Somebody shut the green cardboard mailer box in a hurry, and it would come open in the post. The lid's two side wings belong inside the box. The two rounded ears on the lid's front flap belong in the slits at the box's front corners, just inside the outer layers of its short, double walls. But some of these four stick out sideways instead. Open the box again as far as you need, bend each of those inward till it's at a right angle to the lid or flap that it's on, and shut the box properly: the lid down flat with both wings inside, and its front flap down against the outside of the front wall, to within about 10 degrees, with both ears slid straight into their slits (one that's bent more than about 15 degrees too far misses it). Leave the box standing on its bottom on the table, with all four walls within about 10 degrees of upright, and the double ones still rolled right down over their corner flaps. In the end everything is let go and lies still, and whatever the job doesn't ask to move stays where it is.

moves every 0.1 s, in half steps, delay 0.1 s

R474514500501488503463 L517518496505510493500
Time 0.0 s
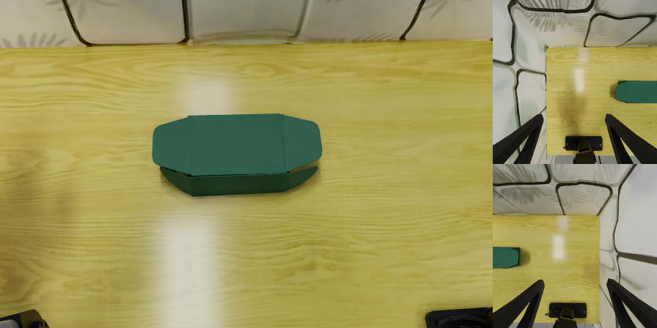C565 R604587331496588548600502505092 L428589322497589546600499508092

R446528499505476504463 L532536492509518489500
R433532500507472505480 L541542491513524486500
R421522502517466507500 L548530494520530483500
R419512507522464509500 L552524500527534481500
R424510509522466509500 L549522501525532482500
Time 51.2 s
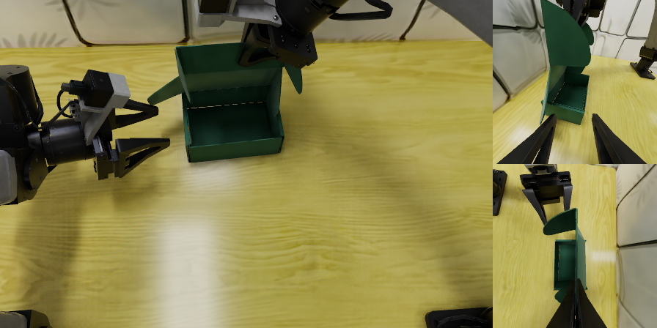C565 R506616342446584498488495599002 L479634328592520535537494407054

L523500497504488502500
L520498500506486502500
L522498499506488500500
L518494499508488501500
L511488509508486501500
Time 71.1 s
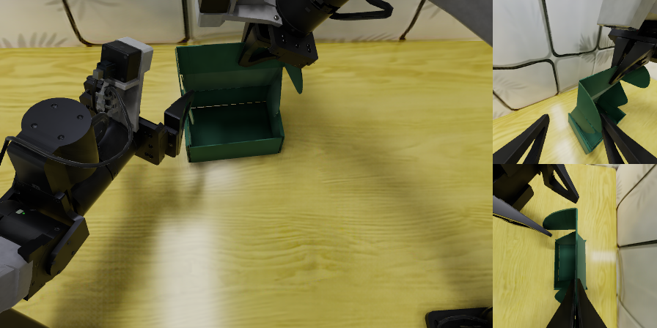C565 R506616342446584498488495599002 L481617334543521588590497457074

hold
hold
hold
hold
L503496482
L507496464
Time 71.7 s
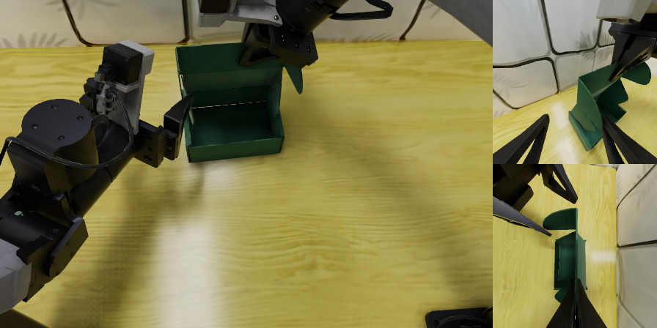C565 R506616342446584498488495599002 L481618333542522588590498457074

L496494453500504500500
L480498455497508503500
L449508468491516507500
L431516473485528511500
L445524475483534510500
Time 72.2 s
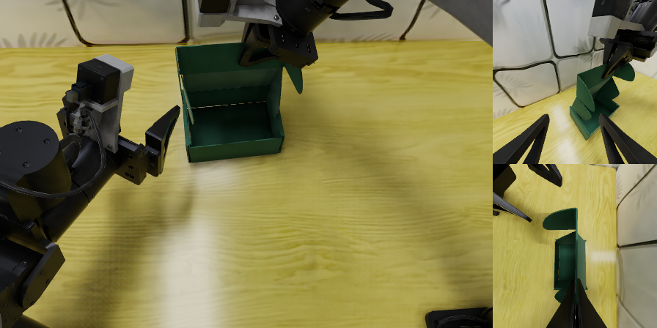C565 R506616342446584498488495599002 L474614326544519588590499456074

L495526472481552509500
L534514471484566508500
L542504478488570508500
L534510482487566510500
R505510474515500500499 L531512478488566508500
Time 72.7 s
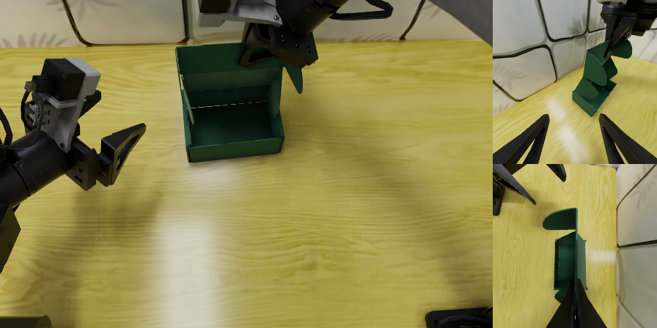C565 R506616342446584498488495599002 L468621325560534573578499437074

R507520447528500501499 L529512477488566508500
R508506456530500502499 L524502480494550504500
R492480466547500513499 L520498478496534498500
R483468480560504523499 L518496477498520495500
R487472486550504521499 L512492488498512495500
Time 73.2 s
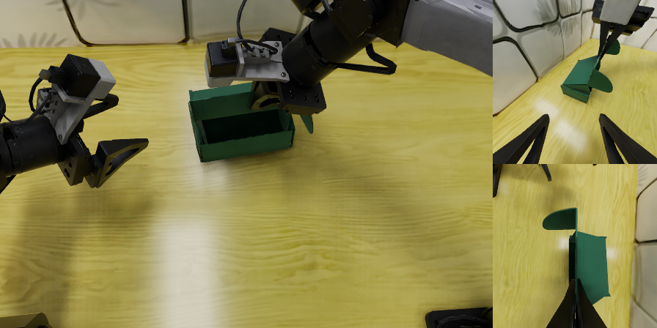C565 R510627330451587501484490598002 L470624323574542552558499418074

R480474485552506522499 L509490493498508495500
R473480491558506527499 L509490495496508494500
R481482494547508522499 L505490498498506495500
R480482491551508524499 L504492502
R475484498557508528499
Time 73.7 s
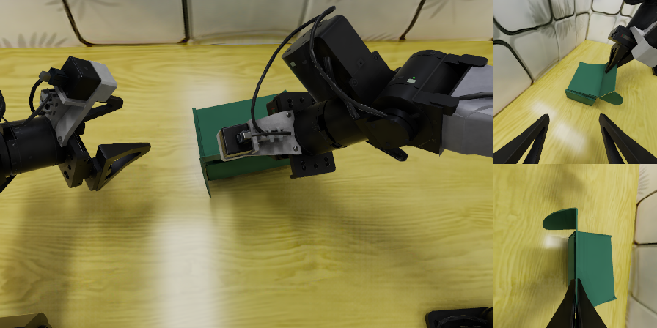C565 R513634318449584519481467593002 L471623322578540549554498416074

R479484498547508526499
R477484499549508527499 L525514508496510509500
R477494497552506526499 L550528515491522520500
R481488499546506526499 L548530514491522520500
R482496497541504522499 L550540515493522527500
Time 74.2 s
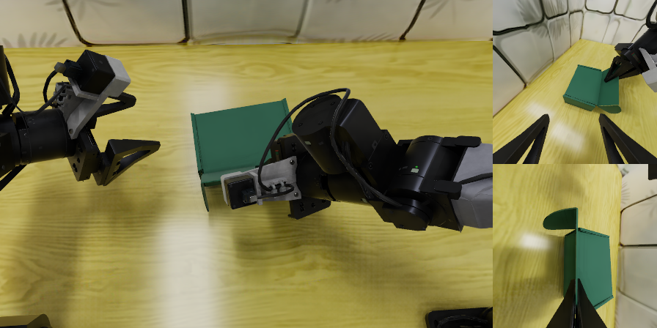C565 R513641313444572540484443581002 L477624323581543540546496412074

R484508497537502516498 L550550515493522532500
R486508498531502513499 L542544513495518528500
R487504501520500509499 L546548515494522530500
R488500502511500505499 L548552516492524534500
R492500499506498502499 L539544514494520530500
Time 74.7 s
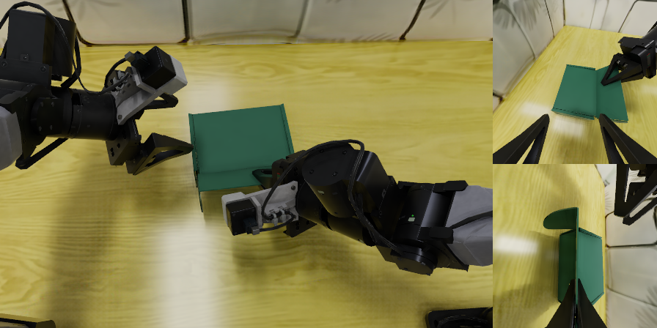C565 R512643312439560552490429570002 L488629326580555524531496405074

R493500497 L539550506497512523500
R493500497 L529552497497502516500
R493500495 L530554502499496513500
R495498496 L531552504498494510500
L518544508501492507500
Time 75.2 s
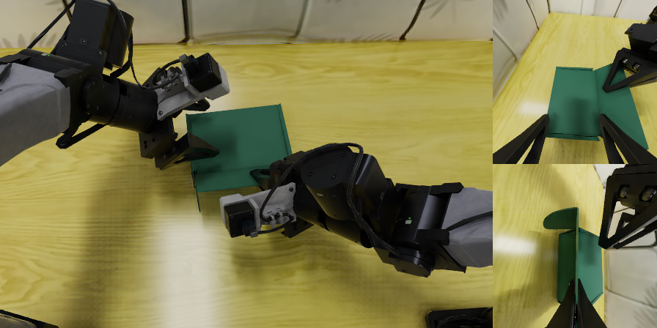C565 R511643312439559553490428569002 L497635327577562514521496402074

L511542509501492507500
L507542509501492507500
L508542506500492506500
L507542503500492506500
L504542502500492506500
